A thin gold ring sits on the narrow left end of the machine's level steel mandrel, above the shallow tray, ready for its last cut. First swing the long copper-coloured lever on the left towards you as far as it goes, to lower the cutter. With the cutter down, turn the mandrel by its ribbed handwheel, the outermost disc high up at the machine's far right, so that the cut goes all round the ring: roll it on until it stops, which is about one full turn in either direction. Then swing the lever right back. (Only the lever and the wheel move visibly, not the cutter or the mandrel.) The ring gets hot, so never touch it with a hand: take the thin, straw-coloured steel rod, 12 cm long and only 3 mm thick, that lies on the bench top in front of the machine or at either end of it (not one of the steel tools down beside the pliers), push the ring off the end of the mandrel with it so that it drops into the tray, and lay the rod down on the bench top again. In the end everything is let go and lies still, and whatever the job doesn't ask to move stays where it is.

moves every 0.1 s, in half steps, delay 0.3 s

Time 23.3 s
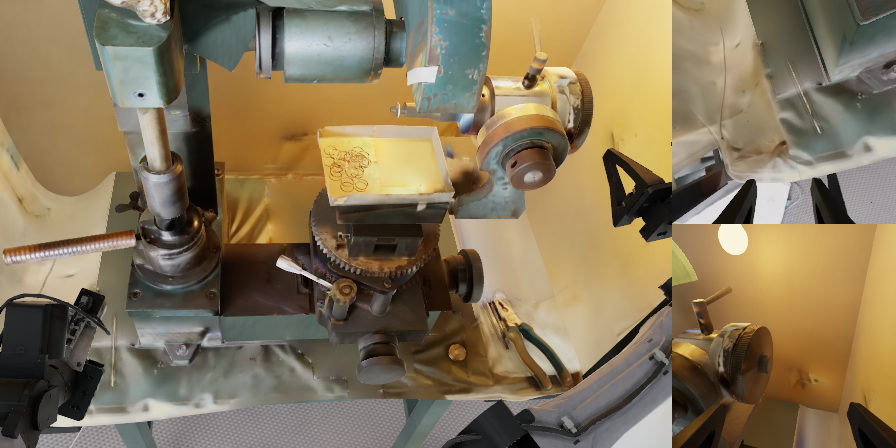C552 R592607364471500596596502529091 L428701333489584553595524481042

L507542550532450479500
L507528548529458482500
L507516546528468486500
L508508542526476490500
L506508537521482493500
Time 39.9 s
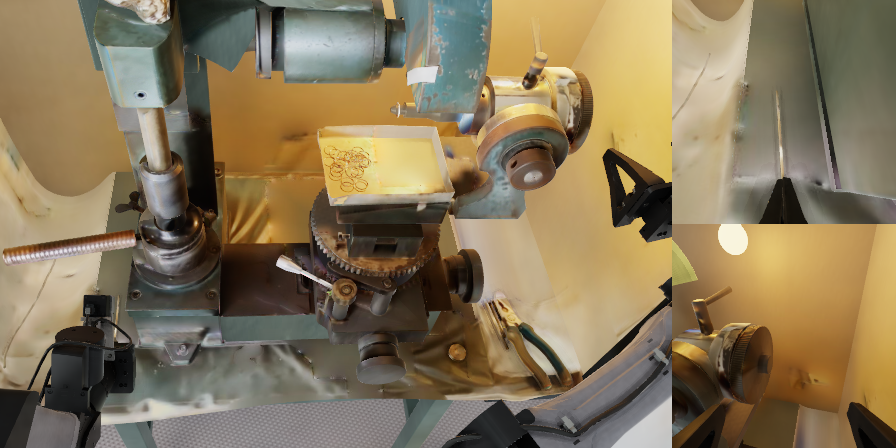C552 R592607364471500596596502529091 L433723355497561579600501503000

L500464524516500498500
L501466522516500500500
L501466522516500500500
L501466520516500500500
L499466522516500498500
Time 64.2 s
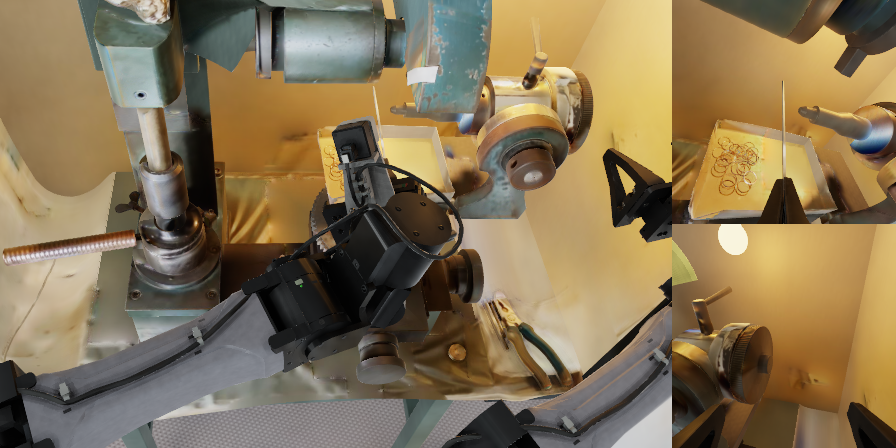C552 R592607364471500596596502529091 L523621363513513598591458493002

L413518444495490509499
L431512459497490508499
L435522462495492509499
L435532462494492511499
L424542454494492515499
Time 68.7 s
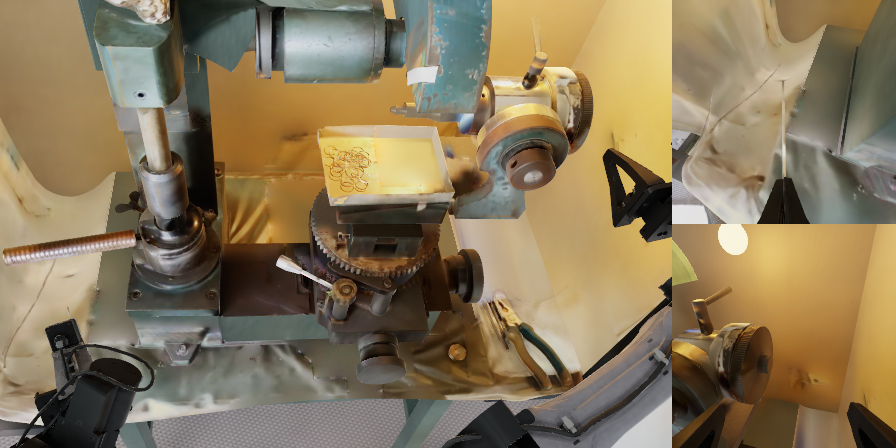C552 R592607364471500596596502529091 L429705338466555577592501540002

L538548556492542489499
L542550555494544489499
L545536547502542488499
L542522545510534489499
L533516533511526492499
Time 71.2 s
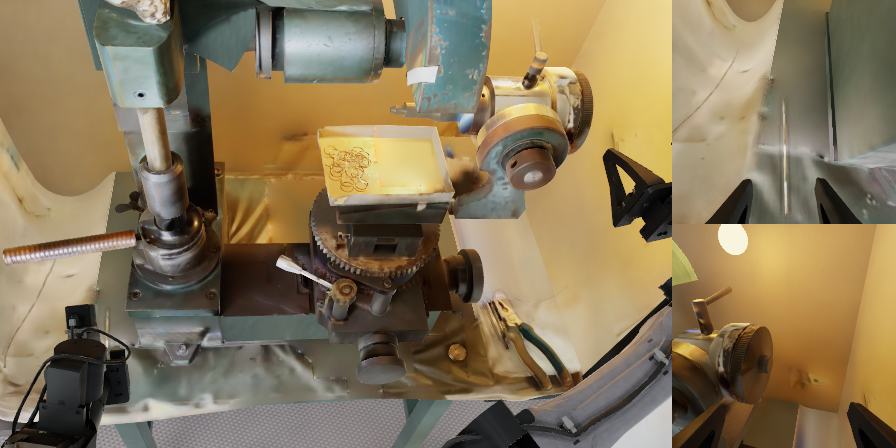C552 R592607364471500596596502529091 L431715347487561578599499516051

L509510457472504498500
L508518473478504499500
L510508485486504496500
L512496498495504495500
L512492502499504496500
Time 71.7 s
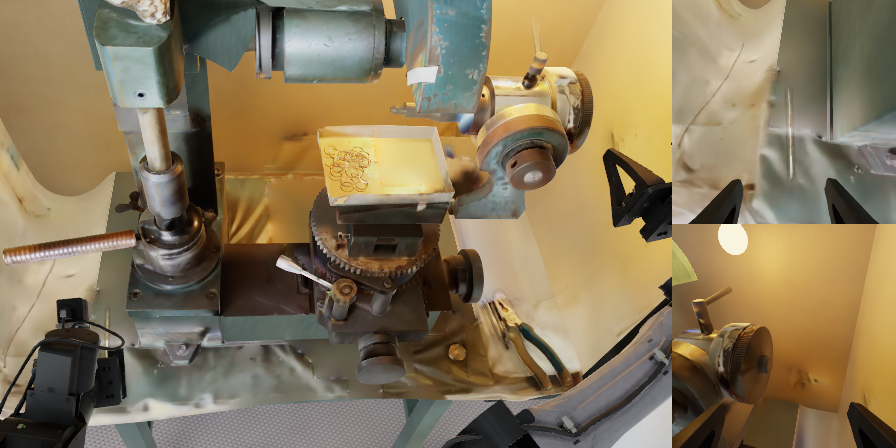C552 R592607364471500596596502529091 L430709341487569571599502517062

L514490504499504496500
L514488504499504496500
L514488504499504496500
L511488506501504496500
L511488506
L511488506
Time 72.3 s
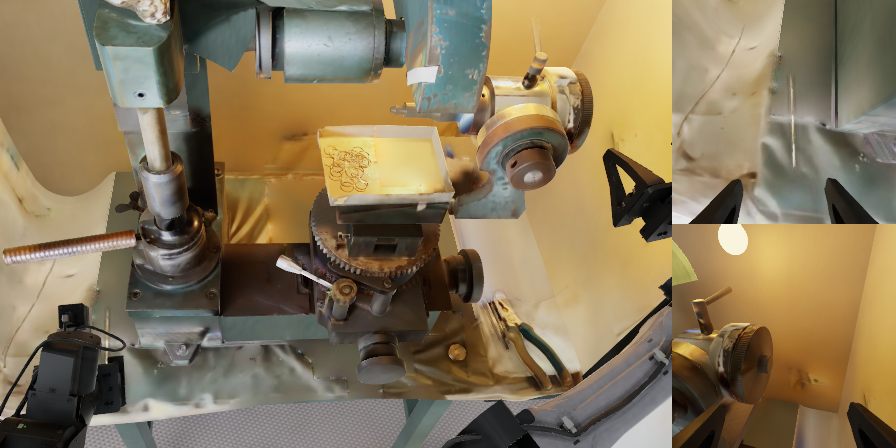C552 R592607364471500596596502529091 L430711339487572568599503517062

L511488506
L511488506
L511488506
L511488506
L510492503
L508496501
L504500499
L504500499
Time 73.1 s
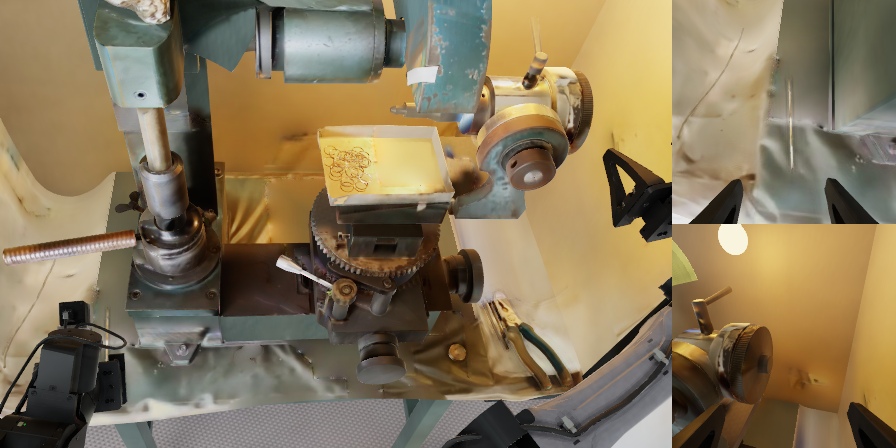C552 R592607364471500596596502529091 L431710340487572569599502516062

L504500501
hold
hold
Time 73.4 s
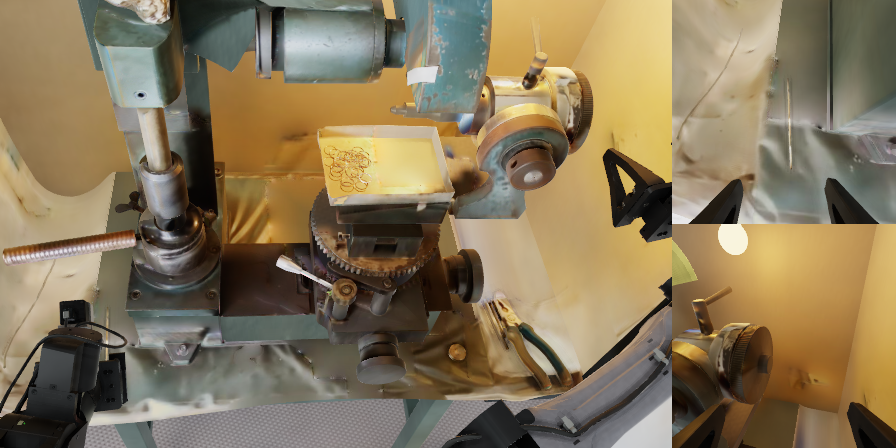C552 R592607364471500596596502529091 L431710340487572568599502516062

done
